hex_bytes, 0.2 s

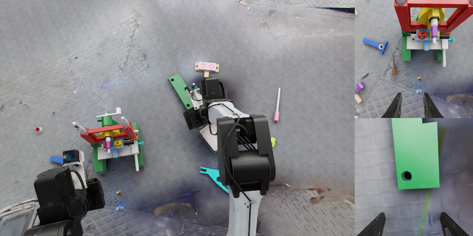R 73 854 334, -21 94 27, 90 9 42, 76. L -231 664 68, -8 87 48, 99 0 17, 32. Camera 875, 0 93 36, 100 0 0

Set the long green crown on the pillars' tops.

7A583A8207CF7EA7D4337800800800800800800A82
